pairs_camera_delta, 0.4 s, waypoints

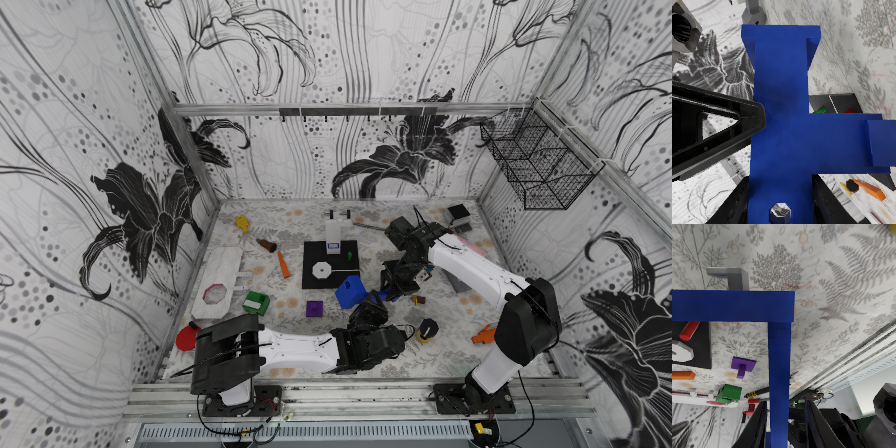R 144 196 804, -35 71 61, 38 70 -60, 30. L 94 208 788, 18 -51 84, -48 70 53, 40. Camera 895, -1 -64 -77

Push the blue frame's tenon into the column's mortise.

R: position x=-7 y=+4 z=+8 rotation rx=+1.1 ry=-0.4 rz=+0.6 grip=-1 | L: position x=+1 y=-1 z=-1 rotation rx=+0.1 ry=+0.1 rz=-0.2 grip=-40
